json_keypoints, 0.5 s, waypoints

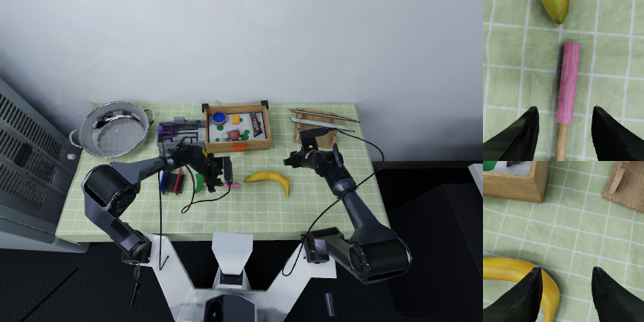R 277 -243 169, 52 11 -85, 22 -98 1, 35. L 232 32 71, 3 -36 -93, -100 -7 -1, 39. Camera -142 -29 938, 46 -2 -89, 0 -100 2
{"right": {"points": [214.5, -255.9, 270.6, 270.5, -216.0, 168.5, 282.7, -270.0, 169.0]}, "left": {"points": [228.5, 75.5, 183.3, 203.0, 30.1, 71.3, 261.6, 34.3, 71.6]}}

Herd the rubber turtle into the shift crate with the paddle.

{"right": {"points": [214.5, -256.0, 270.6, 270.5, -215.8, 168.5, 282.8, -270.1, 169.0]}, "left": {"points": [232.2, 61.3, 184.5, 202.3, 17.8, 72.8, 261.8, 16.6, 73.2]}}
